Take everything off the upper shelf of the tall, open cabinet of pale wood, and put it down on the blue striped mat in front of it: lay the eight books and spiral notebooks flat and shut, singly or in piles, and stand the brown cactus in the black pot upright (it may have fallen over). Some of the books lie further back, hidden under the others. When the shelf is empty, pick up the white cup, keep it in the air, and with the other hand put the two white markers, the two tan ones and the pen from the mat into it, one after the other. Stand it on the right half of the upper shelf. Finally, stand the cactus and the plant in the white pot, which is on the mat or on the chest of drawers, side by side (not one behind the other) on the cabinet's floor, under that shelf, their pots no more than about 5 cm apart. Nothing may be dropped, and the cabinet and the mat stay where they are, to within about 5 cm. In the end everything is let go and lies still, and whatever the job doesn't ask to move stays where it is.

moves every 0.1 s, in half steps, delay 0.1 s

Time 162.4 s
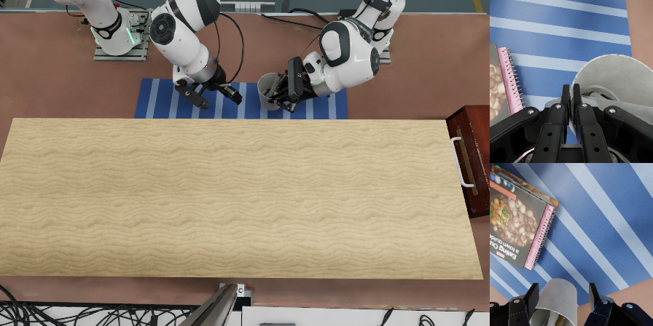C572 R485713377535594504430523568061e391596451 L517724382429570510500486599006e607593445

R435560429455472573510 L503356406500484502494
R441570425453474569505 L505342400502482502494
R453578425449474561508 L505338400502482502494
R461580422447476555500 L505342400502482502494
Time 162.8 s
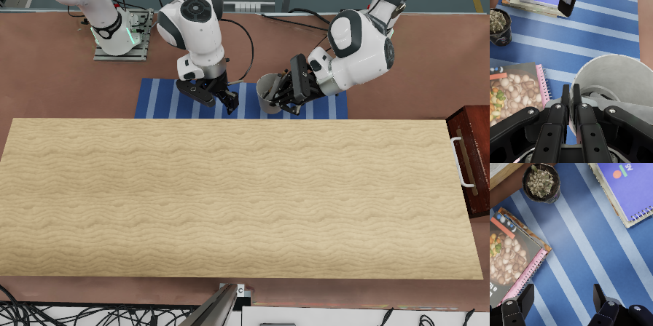C572 R475717368504599483416512553071e395598453 L516704368428570503491486599006e610591451

R473580424445476545506 L495350396502476502494
R479578426444476539500 L487356392502472502494
R481578430444476535506 L465374390504460504494
R481578432444476533500 L447390391504452504494
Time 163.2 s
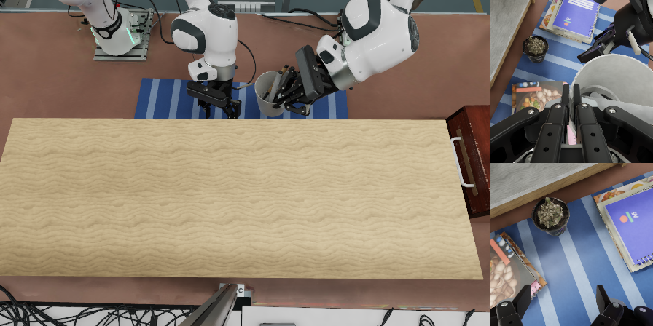C572 R473726360489590457409508540077e407604456 L516681353428569493477485596006e613590455

R481576432444476531506 L433420395504446502494
R483574432442476531500 L417446403502442502494
R483570428440476531505 L405472413502442502494
R485566426438476531500 L399488417502442504494
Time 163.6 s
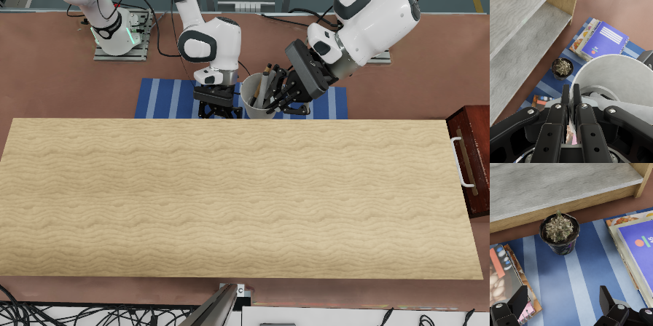C572 R472736354487575435404508528083e420615465 L508666340433569474451483585006e611591453

R487558430444478529500 L401496421504446504494
R491536440456482525500 L423500435502462506494
R497526442460484522500 L431498435502464506494
R497510450470488518500 L451500445498474504494
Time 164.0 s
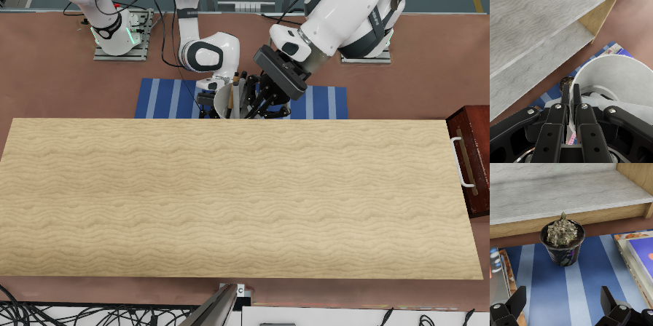C572 R471745349487558420402505519086e434634477 L496664332441570460430481569006e605593447

R494500458480490514500 L445494443498468502494
R490496466486494512500 L449496453498474502494
R486492472490496512500 L433492447498464504494
R484494474490496510500 L417492431498456504494
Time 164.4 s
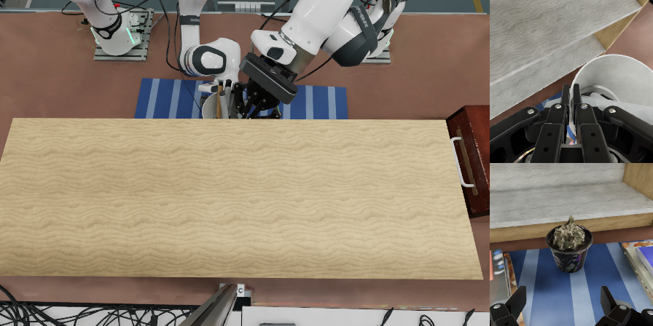C572 R473746346489552416401504516086e437643480 L491663327448570451420480556006e601596443

R484496476492496510500 L401492415498448502494
R484500480492498510500 L401498391500452500494
R490504486494498506500 L403502371498458500494
R496504492 L424510361496472498494
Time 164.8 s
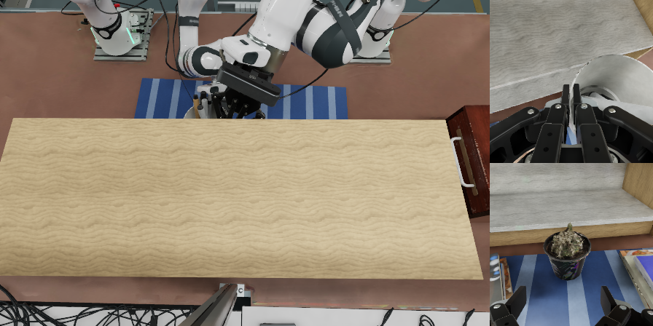C572 R471745344488550414401501515086e437644480 L482661318461571442409477533006e591602438

L444516357492482496494
L458520360492492496494
R502498502 L466520368494498498494
R500498504 L471520376
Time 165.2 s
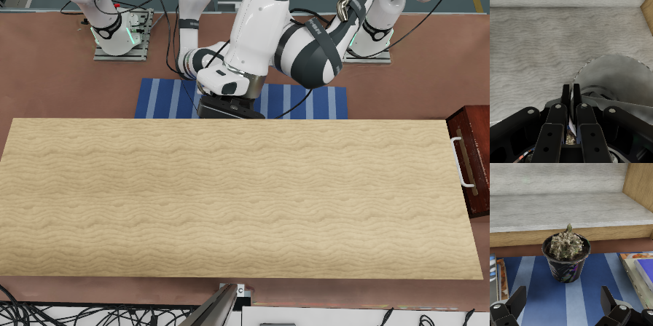C572 R470746343488548413401500514086e438646481 L477662300469571437405478522006e580615427

R498498504 L469520382496506500494
R498500504 L467524406496508500494
R496500504 L465530430496508500494
R496500504 L464536458496510500494
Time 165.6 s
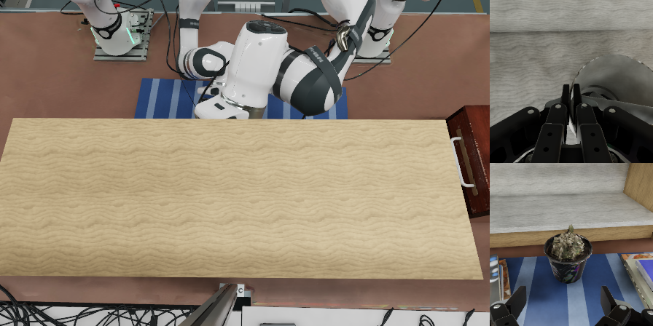C572 R471745343488548413401500514086e438646481 L478664284470571436404478520006e575630416

R496500504 L466538480496510500494
R496500504 L468534494498510500494
R496500504 L474530500498510498494
R496500504 L478524502498510500494
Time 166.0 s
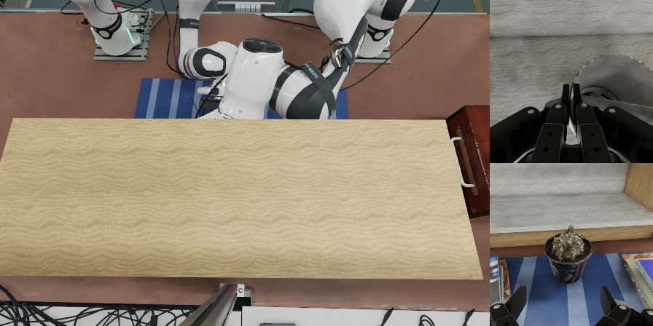C572 R471745343488548413401500514086e438646481 L476669280470570435405478520006e573638412

R496500504 L478524502498510500494
R496500504 L478522502498510500494
L478522502498510500494
L480520502498510500494
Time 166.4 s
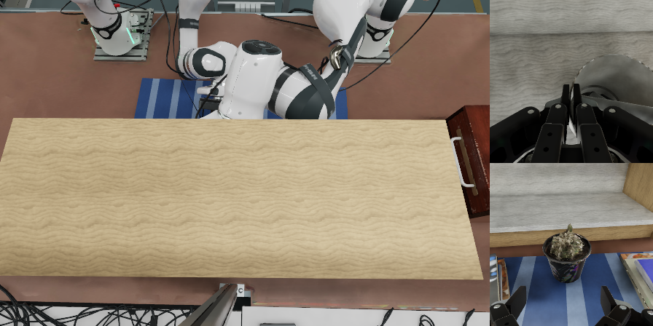C572 R470746343488548413401500514086e438646481 L476669280470571436405478520006e573639412

L480518502498510500494
L480518502496510500494
L482516500496508500494
L486514500
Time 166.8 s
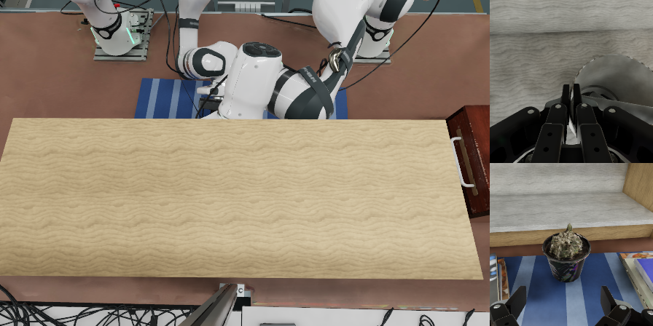C572 R470746343488548413401500514086e438646481 L475670280468570436405478522006e573639412

L494512504
L496514504
L496514504
L498514504
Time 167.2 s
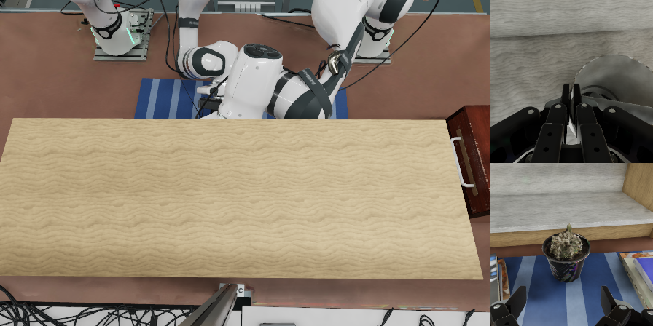C572 R470745343488548413401500514086e438646481 L474670280467569436406478525006e573640412

L498514504
L498512504
L498514504
L498514504
L498512504
L498512504
R498512478 L498510502502500498524
R495522456 L496506500502500498524
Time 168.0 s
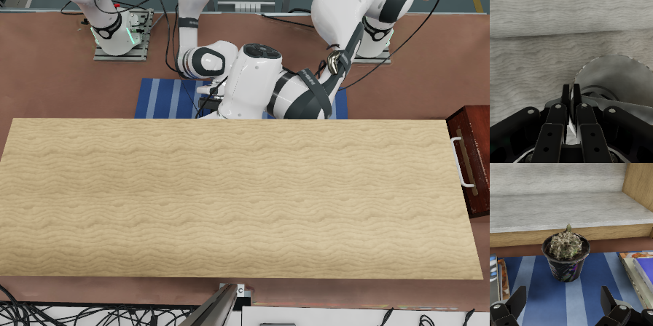C572 R470745343488548413401500514086e438646481 L474670280467569435406478525006e573640412

R493530432 L496506500502500498524
R495540412 L500496496502498498511
R501540402 L512462504
R503540400 L522438514
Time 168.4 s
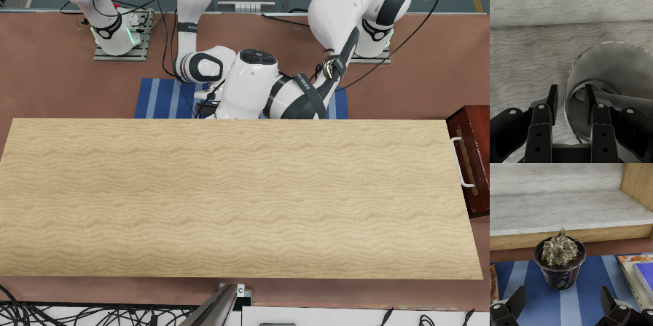C572 R467747337487550414401501516086e439646476 L472675281467570437406478525030e572641412

R507538408496496504500 L534424536
R509536416496496504500 L547416555
R513532440496494504500 L565428589
R514528460496494502500 L583446617
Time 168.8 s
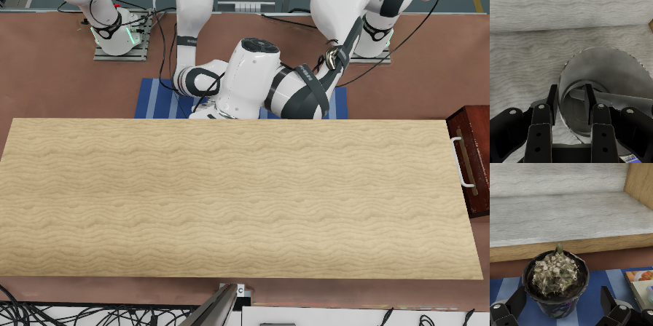C572 R466748326486550414401501516086e440650467 L472668284465569436406477526030e574634415

R514526476496494502500 L606464637502492496500
R512526484496496502500 L624478649502490494500
R512524484 L654494642500478490506
R510522484 L676504630498468488506
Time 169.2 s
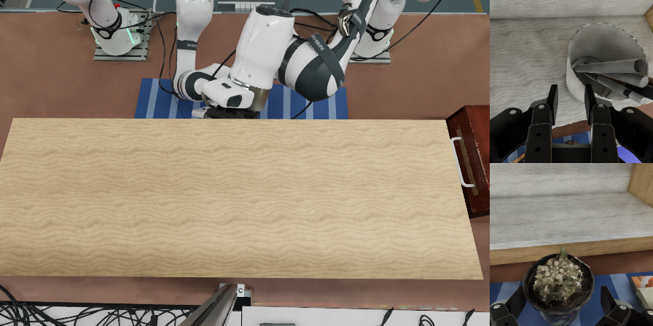C572 R467749324487550414401501516086e440652464 L481664298468569435405479524030e580614428

R508522486 L691510614498458488512
R502520486 L695514602496454488506
R498514490498500500460 L697514592494452488512
R496508494500502500460 L697514584494450486506
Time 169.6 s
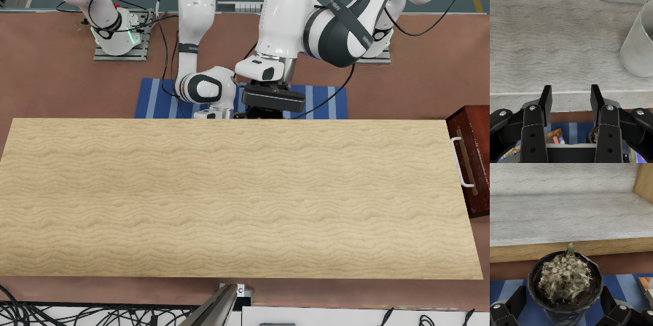C572 R468751323488549413401499514085e441655464 L506668311487568428401486505043e591600443

R498500498500502498460 L695510578492450488512
R500494500500502498460 L693504570490448488506
R498494504500500498460 L693500560488448486512
R498494504500500500460 L693498552486448486506
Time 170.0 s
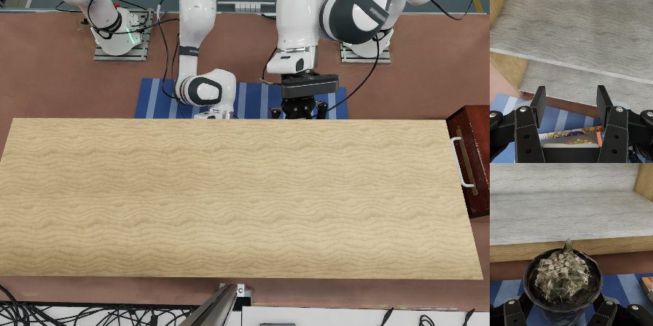C572 R468753322488548413401500514068e441657463 L533675321512567427403494478055e603593450

R498494504500500500460 L690496542484450486511
R496494504 L690494534484450486506
R496494504 L690492524482450486512
R496494504 L692490514480448484506
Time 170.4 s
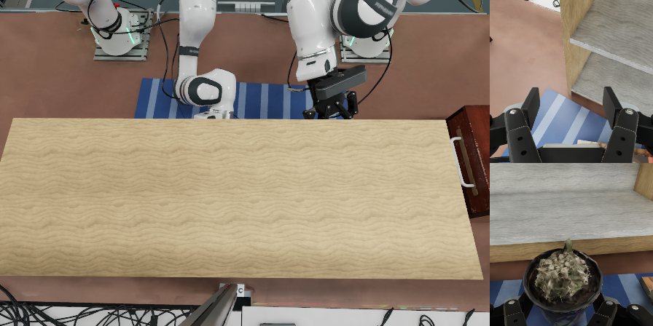C572 R468753322488548413401500514068e441657463 L561681327537563432412502453067e610591453

R496496504 L692488504480448484511
R496496504 L692488498480448484505
R496498506 L690486488478450484509
R496498506 L688488480478450482500
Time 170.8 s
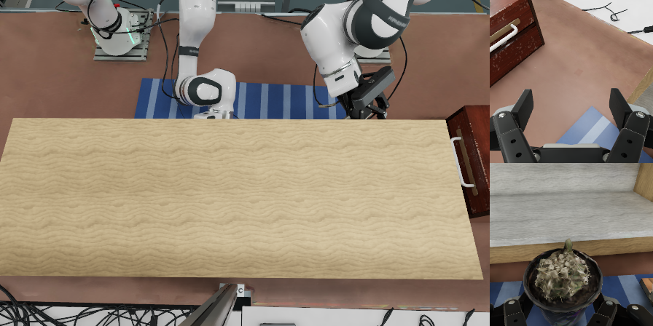C572 R468752321488548413401500514068e441657463 L589685330559557443428506431078e613591452

R498498506 L686492470478450480506
R500498504 L682496462478448476500
L679496452478448474500
L675494440478448474500
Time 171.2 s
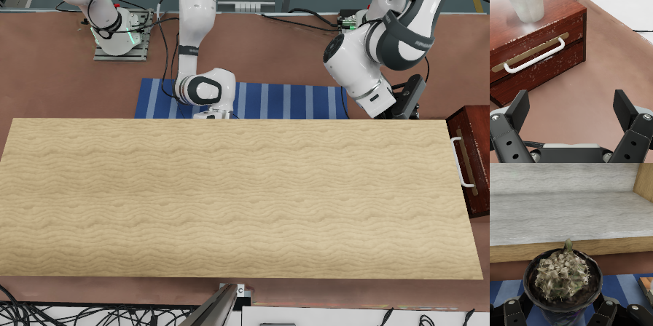C572 R468752322488548413401500514068e441657464 L617689330576551459449507414085e611592448

L671492432480448474500
L669496430480448474500
L663496432482448474500
L655498432482450474500
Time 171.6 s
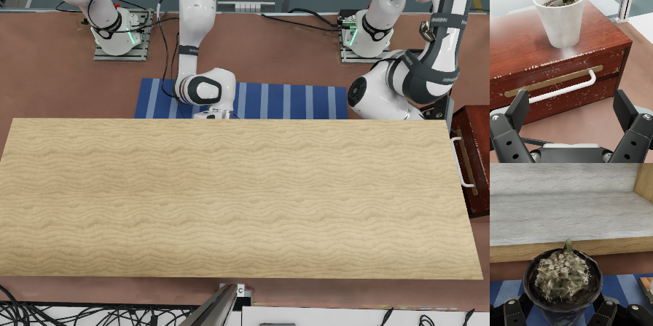C572 R468752322488548413401500514068e441657464 L644693324588541478473506404085e603598437

L627494439484460476500
L599490447486466480500
L558482459488478484500
L526474470490488488500
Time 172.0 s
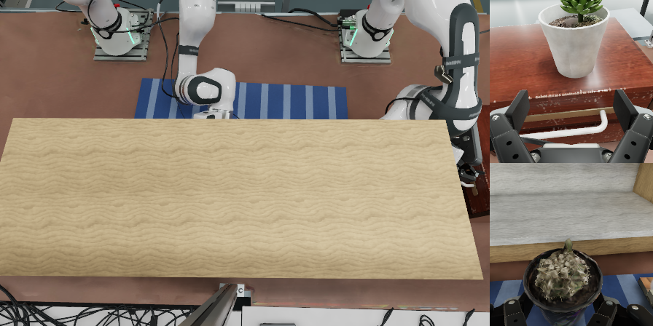C572 R468752322488548413401500514068e441657464 L664697318594534495493504400085e597608423

L506468480492494490500
L500466488492496494500
L500466492492496494500
L502468492492496494500
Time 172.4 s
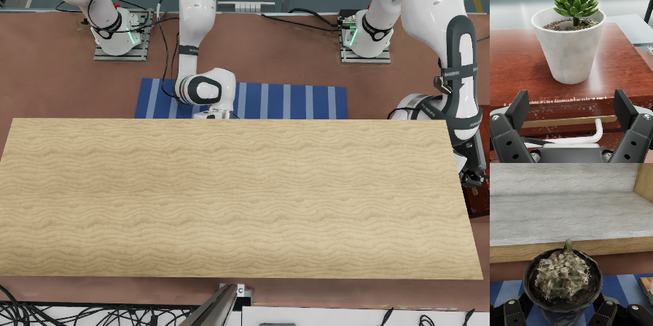C572 R468752322488548413401500514068e441657464 L666697316595531497496503400085e595611419

L500472494494496496500
L500482494
L500492498
hold
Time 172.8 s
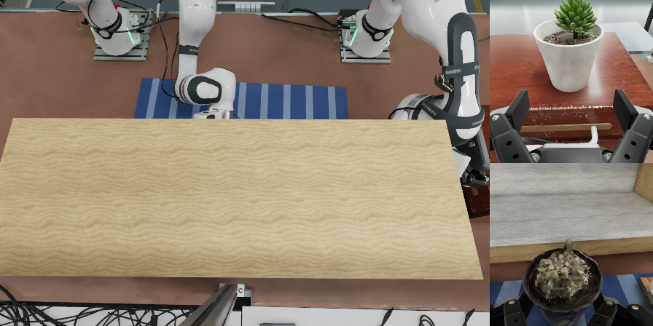C572 R468752322488548413401500514068e441656464 L665694315596530498498501400085e595611419

hold
hold
L504500500
hold
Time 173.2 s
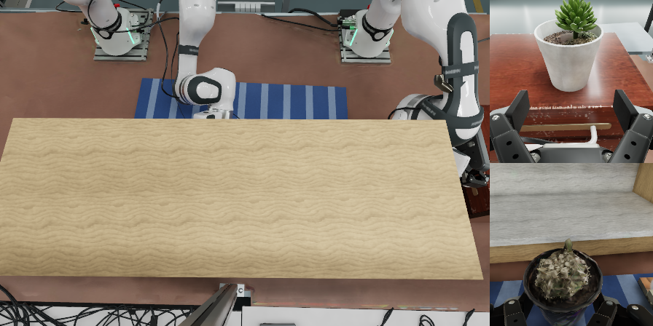C572 R468752322488548413401500514068e441656464 L665694315596530498498500400085e595611419

hold
hold
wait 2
R500474500 L500498498500502500491
R500448500 L500498498500502500491
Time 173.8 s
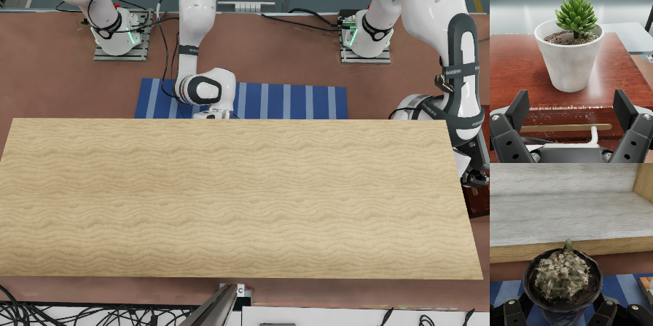C572 R468752322488548413401500514068e441656464 L666694315596529498498500400084e596611419

R524408490502492500490 L500500500500502500492
R544374481502482502490
R558370463502476502490 L500500502500500500513
R563382449502474500490 L500502502500500502513
